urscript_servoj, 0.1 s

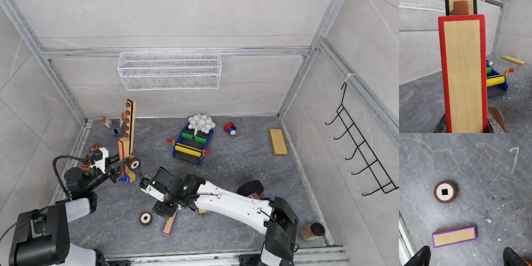R joints 62 100 86 -49 -2 -3, 197 75 156, 18 41 -89, 90 -43 -2, 71. L joints 12 90 28 60 57 -4, 375 243 186, 71 -70 -1, -70 -71 11, 31. Camera -67 -30 912, 61 -4 -79, -5 -100 2
servoj([1.0796, 1.7449, 1.5001, -0.8533, -0.0376, -0.0453]) # right
rq_move(54) # right
servoj([0.2151, 1.5672, 0.4814, 1.0485, 0.9992, -0.0767]) # left
rq_move(167) # left

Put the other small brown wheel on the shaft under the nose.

servoj([1.1572, 1.9137, 1.6300, -0.9171, 0.1158, 0.2580]) # right
rq_move(50) # right
servoj([0.2391, 1.6021, 0.5069, 1.1429, 1.0128, -0.0330]) # left
rq_move(255) # left
